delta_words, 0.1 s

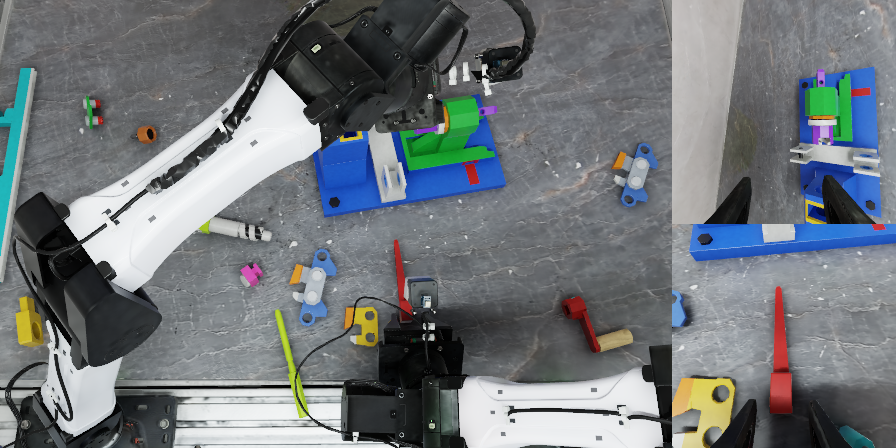R 108 785 125, -4 70 72, 100 0 5, 38. L 105 571 369, 40 75 52, 15 51 -85, 52. Camera 815, 1 95 32, 100 -1 0

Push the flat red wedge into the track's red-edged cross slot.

R left 2 down 9 away 8 ccw 1 close 1 L right 0 open 1
